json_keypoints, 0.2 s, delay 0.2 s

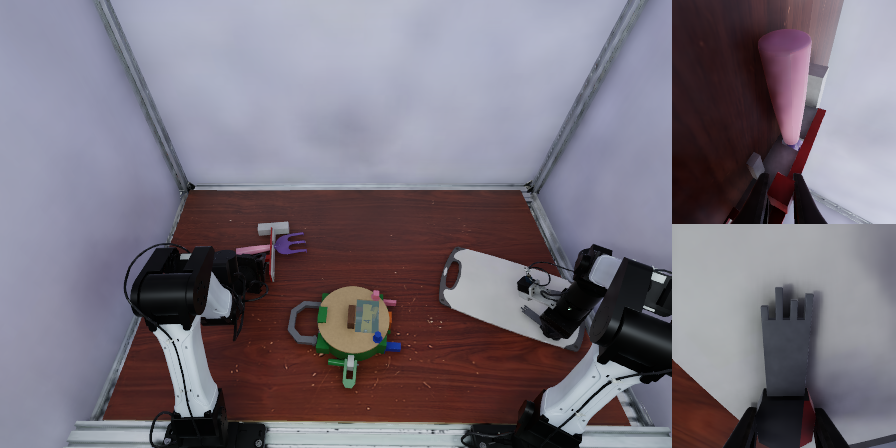R 248 -448 21, 0 -1 -100, 65 -76 0, 35. L 439 271 32, 87 -27 -42, 45 4 89, 18. Camera -155 47 862, 66 2 -75, 1 -100 -2
{"right": {"points": [248.0, -447.0, 140.9, 230.1, -426.7, 20.8, 266.0, -468.7, 21.1]}, "left": {"points": [335.4, 303.6, 82.7, 447.9, 271.9, 49.5, 430.7, 270.3, 15.1]}}

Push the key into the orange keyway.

{"right": {"points": [247.9, -446.8, 141.0, 241.4, -440.1, 20.9, 254.4, -455.3, 21.1]}, "left": {"points": [334.4, 303.6, 81.0, 450.3, 272.2, 54.9, 427.1, 270.0, 7.7]}}
